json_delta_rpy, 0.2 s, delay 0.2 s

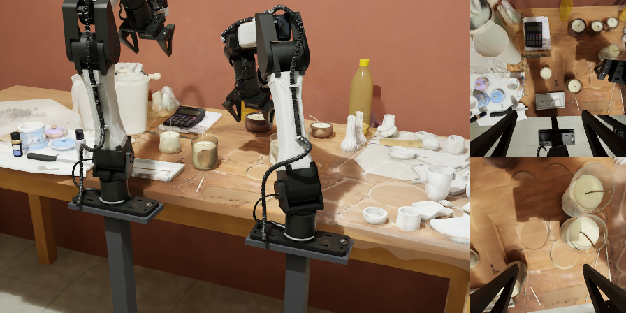R 365 7 128, 29 -7 -96, -19 -98 2, 93. L 278 258 316, 48 -2 -88, -4 -100 1, 94. Camera -957 -442 602, 86 33 -38, 36 -93 0

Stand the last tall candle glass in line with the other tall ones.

{"right": {"position": {"x": -10.7, "y": 24.7, "z": 1.6}, "rotation": {"roll": -0.1, "pitch": -0.1, "yaw": 4.5}, "grip": 1.00}}
